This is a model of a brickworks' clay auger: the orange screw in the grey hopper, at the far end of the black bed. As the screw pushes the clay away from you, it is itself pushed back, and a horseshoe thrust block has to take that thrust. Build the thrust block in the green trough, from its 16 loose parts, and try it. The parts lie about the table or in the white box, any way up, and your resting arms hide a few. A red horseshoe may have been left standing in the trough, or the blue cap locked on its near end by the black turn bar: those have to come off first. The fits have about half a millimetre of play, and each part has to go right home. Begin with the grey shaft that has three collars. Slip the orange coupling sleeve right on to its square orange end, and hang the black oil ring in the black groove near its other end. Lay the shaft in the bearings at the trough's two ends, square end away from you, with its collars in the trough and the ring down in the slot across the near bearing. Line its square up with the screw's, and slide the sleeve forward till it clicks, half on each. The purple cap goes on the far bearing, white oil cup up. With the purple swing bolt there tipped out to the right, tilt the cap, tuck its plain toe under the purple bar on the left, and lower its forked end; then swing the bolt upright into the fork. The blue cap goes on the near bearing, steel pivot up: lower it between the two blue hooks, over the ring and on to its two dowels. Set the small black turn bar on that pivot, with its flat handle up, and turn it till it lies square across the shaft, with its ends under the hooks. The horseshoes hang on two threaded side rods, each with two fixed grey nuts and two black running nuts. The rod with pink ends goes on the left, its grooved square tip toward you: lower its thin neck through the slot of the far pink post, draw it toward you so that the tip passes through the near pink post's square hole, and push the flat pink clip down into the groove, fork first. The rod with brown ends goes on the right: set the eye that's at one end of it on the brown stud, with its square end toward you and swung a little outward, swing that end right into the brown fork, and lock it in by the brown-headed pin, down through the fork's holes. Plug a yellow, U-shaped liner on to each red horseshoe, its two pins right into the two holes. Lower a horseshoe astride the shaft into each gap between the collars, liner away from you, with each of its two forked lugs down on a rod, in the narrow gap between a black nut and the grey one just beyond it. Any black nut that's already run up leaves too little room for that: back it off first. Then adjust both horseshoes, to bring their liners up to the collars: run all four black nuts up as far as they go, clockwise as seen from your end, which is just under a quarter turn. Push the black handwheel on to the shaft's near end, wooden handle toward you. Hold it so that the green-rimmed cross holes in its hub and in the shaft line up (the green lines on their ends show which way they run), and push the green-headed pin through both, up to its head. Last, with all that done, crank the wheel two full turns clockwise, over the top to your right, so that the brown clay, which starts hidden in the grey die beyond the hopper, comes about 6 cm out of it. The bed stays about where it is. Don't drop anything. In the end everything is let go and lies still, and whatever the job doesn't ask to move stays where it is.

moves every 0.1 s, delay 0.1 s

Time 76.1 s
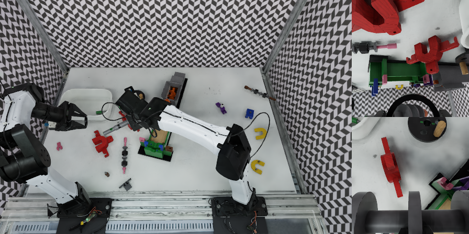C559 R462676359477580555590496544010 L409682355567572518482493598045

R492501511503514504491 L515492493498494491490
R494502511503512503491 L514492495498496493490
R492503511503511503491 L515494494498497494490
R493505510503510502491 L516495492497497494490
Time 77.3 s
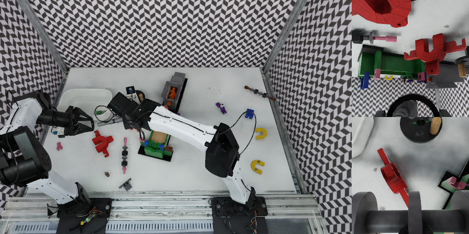C559 R458679361480580557596503529010 L413686355571568520474498596045

R498499507504503499491 L510488491499500497490
R498500506504503499491 L508490492499500497490
R500500504502502499491 L506494493498500497490
R500500503 L504498495497500498490
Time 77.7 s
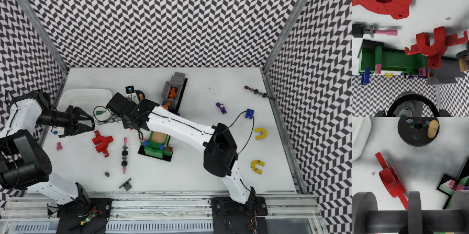C559 R458679362483579559596501527010 L415683354572566521474498596045

R500498502 L502500496
hold
hold
hold
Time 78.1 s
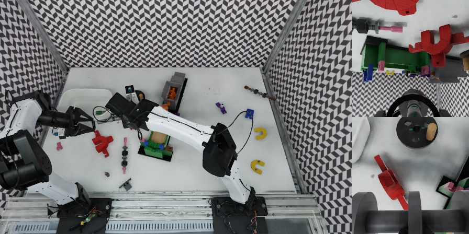C559 R458679363483578560596501526010 L416683353573566520474500596045

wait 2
L508499503501500501490
L517498505501501502490
L523497508502501503490
L523498512502499504490
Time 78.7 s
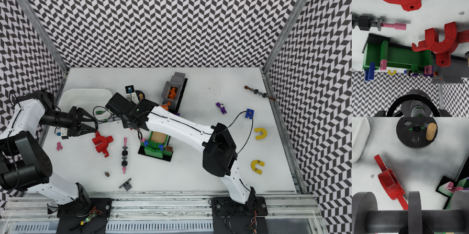C559 R458679363483578560596501526010 L421682353573566517476501597045

L520500514502498504490
L517502514501497505490
L510503513501497505490
L507503512502497505490
